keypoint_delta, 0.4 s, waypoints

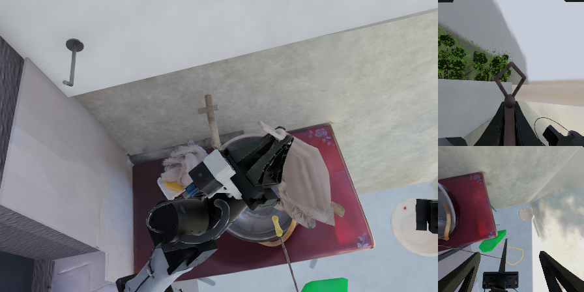R 359 833 230, 7 87 48, 99 -3 -10, 92. L 9 412 223, 68 -59 44, 55 1 -84, 15. Camera 1154, -17 87 46, 98 19 0

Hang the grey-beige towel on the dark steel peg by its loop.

R500500500 L434479492467502552477502520
